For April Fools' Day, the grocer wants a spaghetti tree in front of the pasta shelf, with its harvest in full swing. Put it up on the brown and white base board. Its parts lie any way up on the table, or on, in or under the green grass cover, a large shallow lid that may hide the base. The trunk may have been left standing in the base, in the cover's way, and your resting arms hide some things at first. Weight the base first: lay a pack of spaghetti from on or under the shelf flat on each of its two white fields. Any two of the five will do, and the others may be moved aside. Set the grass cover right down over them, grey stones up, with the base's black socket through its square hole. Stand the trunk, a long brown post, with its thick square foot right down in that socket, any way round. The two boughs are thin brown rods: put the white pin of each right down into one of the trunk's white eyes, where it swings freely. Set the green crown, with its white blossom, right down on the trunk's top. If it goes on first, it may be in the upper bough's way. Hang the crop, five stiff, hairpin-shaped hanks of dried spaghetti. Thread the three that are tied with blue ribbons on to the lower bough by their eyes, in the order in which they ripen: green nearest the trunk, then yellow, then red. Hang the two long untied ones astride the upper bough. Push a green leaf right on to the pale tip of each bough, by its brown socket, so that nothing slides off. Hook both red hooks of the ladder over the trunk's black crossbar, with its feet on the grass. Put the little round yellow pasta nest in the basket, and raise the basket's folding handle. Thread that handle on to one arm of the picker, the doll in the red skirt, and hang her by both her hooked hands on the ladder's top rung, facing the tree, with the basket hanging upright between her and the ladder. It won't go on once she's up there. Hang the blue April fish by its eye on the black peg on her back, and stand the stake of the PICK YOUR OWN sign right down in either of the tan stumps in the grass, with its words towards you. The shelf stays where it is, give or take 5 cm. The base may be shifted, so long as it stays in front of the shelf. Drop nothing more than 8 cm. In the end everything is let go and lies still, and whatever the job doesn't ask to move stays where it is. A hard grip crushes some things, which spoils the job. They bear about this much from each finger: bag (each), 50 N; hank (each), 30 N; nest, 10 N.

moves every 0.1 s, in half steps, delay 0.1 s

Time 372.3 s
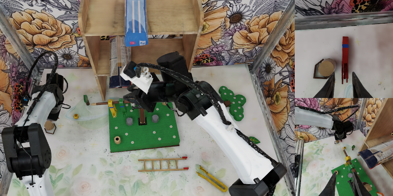C558 R484645344417549527531500595030 L393719364453588511511493599030

L500482507
L502484506
L502486503
L502490503
L501496502
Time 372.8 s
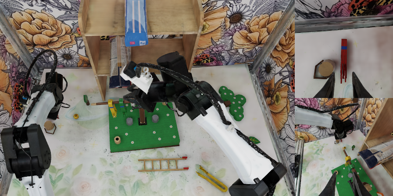C558 R484645344417549527531500595030 L393717365452587513511492599030

hold
L503504498
L503504498
L503504498
L503504498
L503504498
L503504498
L503504498
L502504499
L494520509500504500500
L484536519502506499500
L484536519502506499500
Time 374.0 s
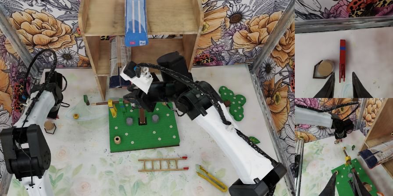C558 R484645344417549527531500595030 L393716366452587514512490599030

L480550513
L479562506493502498500
L484566502490502497500
L484570499489502498500
L489568498490502497500
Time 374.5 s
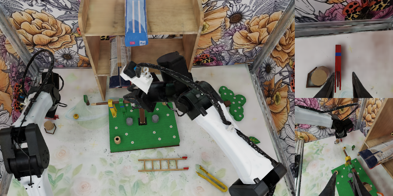C558 R484645344417549527531500595030 L389718369452586518513487598030

L488566497490502497500
L490560497490500497500
L491560494489500496500
L493560490488498497500
L492560489488498497500
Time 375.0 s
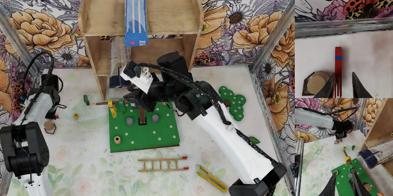C558 R484645344417549527531500595030 L387722369452586517513488598030

L492556489488498497500
L493552490490498497500
L494548492490500497500
L497544492490500497495
L497546492490500497495
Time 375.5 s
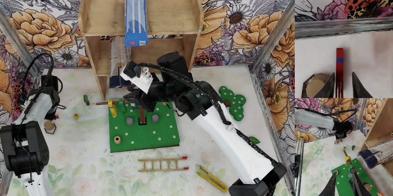C558 R484645344417549527531500595030 L386724368452586515512489599029

L498546491490500497493
L497540492492500499493
L498524494496500498493
L500508497499500498494
hold
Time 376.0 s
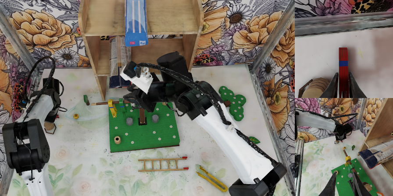C558 R484645344417549527531500595030 L386730367452587512512493599018

hold
hold
hold
hold
L500498500500500500495
L500498500500500500495
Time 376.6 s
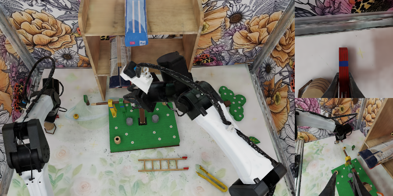C558 R484645344417549527531500595030 L386730367453587512512493599015

L500498500500500500494
L500498500500500500495
L500498500500500500495
L500498500500500500506
hold
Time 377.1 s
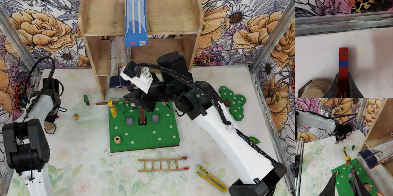C558 R484645344417549527531500595030 L386730367453587512512493599014

hold
hold
L499474498497502502500
L496452495495504504500
L500420517507510510500
L503394540523516518500
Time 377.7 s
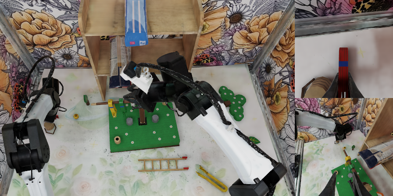C558 R484645344417549527531500595030 L386729367453588510513495599014

L521386534531526522500
L534384525536532528500
L549398506533536530500
L554412505532538533500
L551416504534538535500
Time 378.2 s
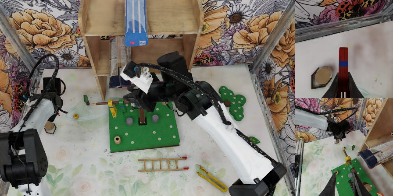C558 R484645344417549527531500595030 L393716366450582528531487594014

L549414506536538535500
L549408508538538534500
L550406507541538534500
L553404508541538532500
L558408507541540532500
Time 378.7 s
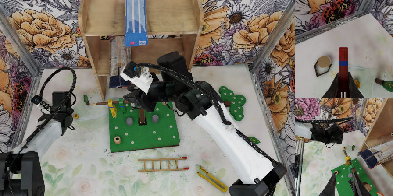C558 R484645344417549527531500595030 L405710361450570551558483580014

L559406508543540530500
L559406506543540530500
L561406502542540529500
L564404502543540528500
L566404501544542525500
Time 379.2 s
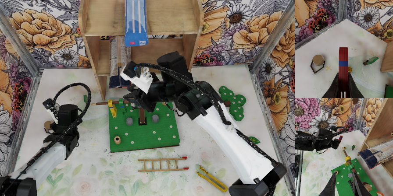C558 R484645344417549527531500595030 L417703356457554572580485559014

L569406498544544525500
L570406497544544525500
L574406495544546525500
L575404494544546522500
L576406491544546522500
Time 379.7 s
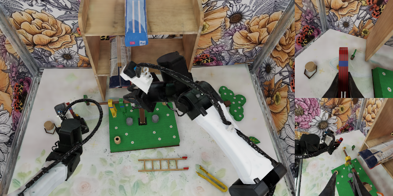C558 R484645344417549527531500595030 L429696352472538588594492533014

L556416498538534514500
L544422492536524511500
L532426486533516510500
L539434486530510507500
L540438490530506503500
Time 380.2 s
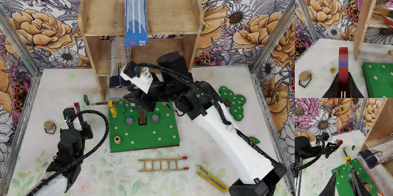C558 R484645344417549527531500595030 L437691348486527595599500515014

L532444499524500499500
L520452500520498497500
L514458502519498496500
L516458505519500496500
L519460506518500494500
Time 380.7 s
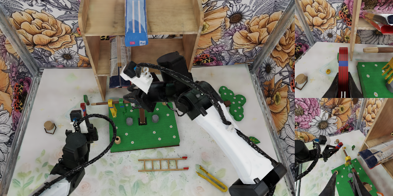C558 R484645344417549527531500595030 L443688347489523597599502511014

L520462507516500495500
L520462507516502495500
L516458508518500494500
L510456510518500494500
L507454510518498494500
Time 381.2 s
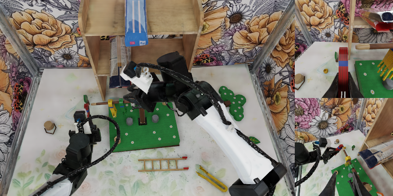C558 R484645344417549527531500595030 L446690347490524597600503509014

L504452509518498494500
L504452509520498493500
L507452510520498493500
L506454508518498494500
L504462509514500495500
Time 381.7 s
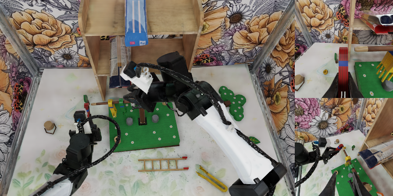C558 R484645344417549527531500595030 L447688347490521597599502510014

L501474504509500496500
L500488503
hold
hold
hold
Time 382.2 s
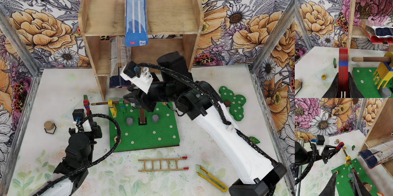C558 R484645344417549527531500595030 L447683348490516598599499510014

hold
L501508502499502496500
L501514502498502491500
L502518503499504488500
L500520503498502491500
L500518503498502494500
L502518499
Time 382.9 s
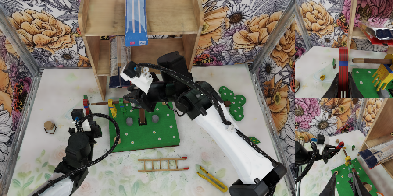C558 R484645344417549527531500595030 L447683349490515598599496510014

L500516497
L500518497
L500520497494502499500
L500520497
L498518497
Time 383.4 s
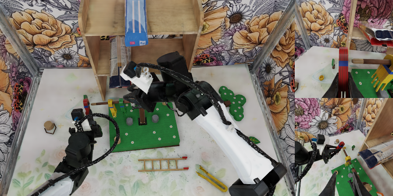C558 R484645344417549527531500595030 L447684349491515598599494510014

L498514497
L499508498
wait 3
L508500501500502500500
L514500502500504500500
L515498504
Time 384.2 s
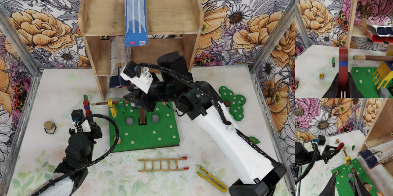C558 R484645344417549527531500595030 L447686349491517598599494510014

L512494503
L511492502
L514490502
L517488502502504499500
L520488503
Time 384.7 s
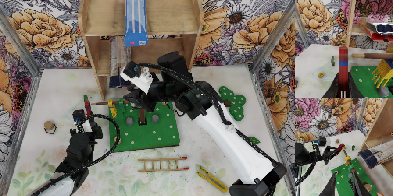C558 R484645344417549527531500595030 L448687349492518598599495509014

L520488503502506499500
L521486504
L519486506
L518486507
L515484506
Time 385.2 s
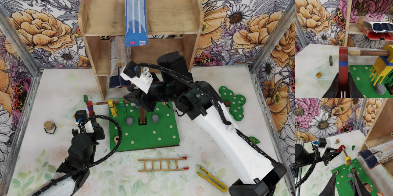C558 R484645344417549527531500595030 L450687348494518598600495507014

L512482506
L510480507
L510480507
L510480507
L508484504
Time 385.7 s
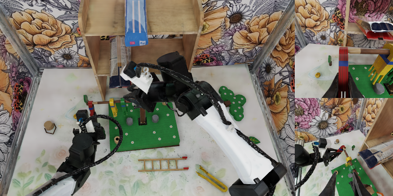C558 R484645344417549527531500595030 L451687349495518598600495506014

L504492502
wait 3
L494498499
L487500500502498499500
L482500499
L478502497502496499500
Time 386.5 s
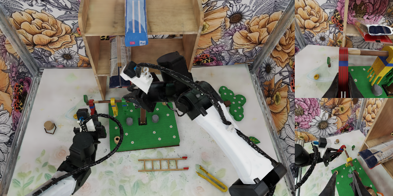C558 R484645344417549527531500595030 L452685349496518598600494506014

L474502495502494499500
L474504492502494499500
L478504491
L481504492
L486504491
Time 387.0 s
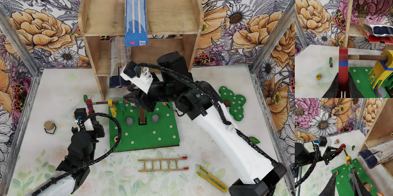C558 R484645344417549527531500595030 L450685350494518598600494508014

L486504491
L486502491
L487502490
L490500493
L495496496
L497496500
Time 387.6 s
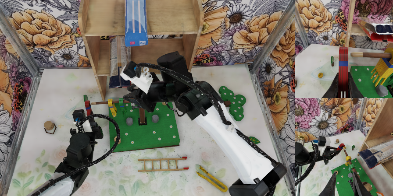C558 R484645344417549527531500595030 L448686349492518598599494509014

hold
hold
hold
hold
hold
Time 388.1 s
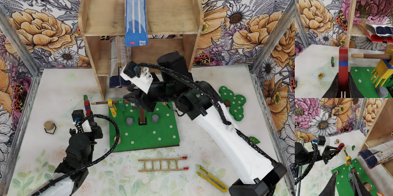C558 R484645344417549527531500595030 L448686349492517598599493509014

hold
L504500502
L508498504
L508496507501502502500
L510494510
L510496510
L510496510
L509498508
L509498508
L509498508
L510498510
L509498508
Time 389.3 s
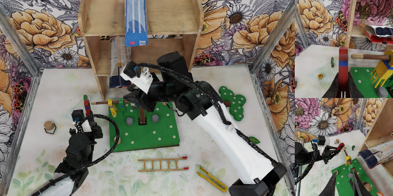C558 R484645344417549527531500595030 L448685349492516598599493509014

L505496506
L502494503
L503496500
hold
hold
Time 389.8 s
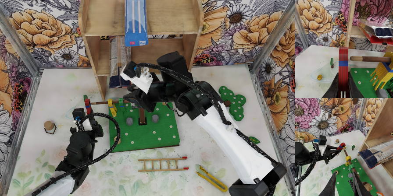C558 R484645344417549527531500595030 L448685350492516598599494509014

hold
L504500499
L508500501500502500500
L507500500
hold
hold
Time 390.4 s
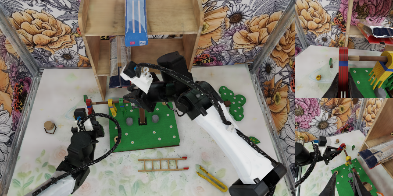C558 R484645344417549527531500595030 L449685350493516598600494508014

hold
L504500502
L507500502499502498500
L507500502
hold
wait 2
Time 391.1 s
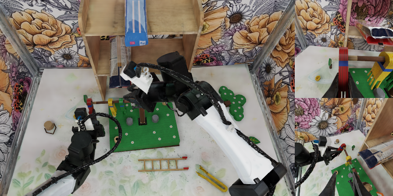C558 R484645344417549527531500595030 L450684350494516599600494507014

hold
L506502498
L512504499497502500500
L509504498
L502506499
L497508500
L497508500
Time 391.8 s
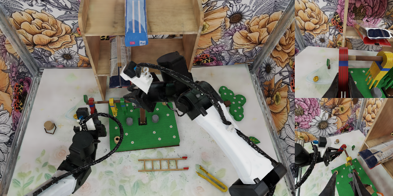C558 R484645344417549527531500595030 L452684350496516599600494505014

L497508500
L497506500
L497504500
hold
hold
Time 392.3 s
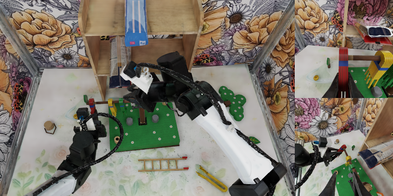C558 R484645344417549527531500595030 L452685350496517598600494505014

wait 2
L513502500500496500500
L527502500500492500500
L536502501500494500500
L529500498
L514498499500494500500
